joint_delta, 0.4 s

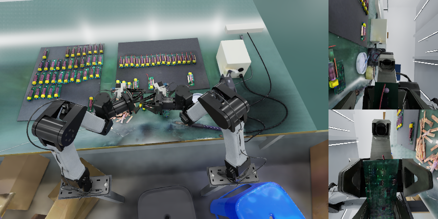R joints 34 119 46 72 -50 90, 309 51 141, 11 99 -1, -2 -1 -100, 30. L joints -22 108 32 70 40 -87, 349 49 136, 46 -88 -8, 5 -7 100, 71. Camera -134 -18 870, 48 -3 -87, -8 -100 -1

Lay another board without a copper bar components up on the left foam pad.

R500499500497502500488 L498500519490492516458
